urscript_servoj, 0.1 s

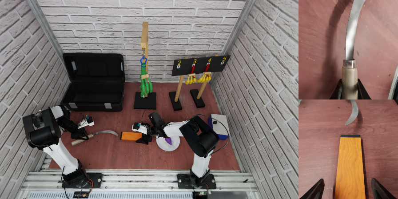R joints 39 104 46 7 -37 -36, 249 20 39, 2 78 -62, 100 -4 -1, 77. L joints 26 109 64 -70 24 89, 236 343 36, -17 -54 -82, -80 -41 43, 22. Camera -140 -39 904, 62 -1 -79, 0 -100 1
servoj([0.6748, 1.8218, 0.8051, 0.1265, -0.6434, -0.6322]) # right
rq_move(47) # right
servoj([0.4577, 1.8966, 1.1209, -1.2211, 0.4171, 1.5486]) # left
rq_move(195) # left

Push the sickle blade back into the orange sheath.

servoj([0.6853, 1.9036, 0.7840, 0.2478, -0.6088, -0.5951]) # right
rq_move(45) # right
servoj([0.4607, 1.8975, 1.1233, -1.2077, 0.4338, 1.5427]) # left
rq_move(255) # left
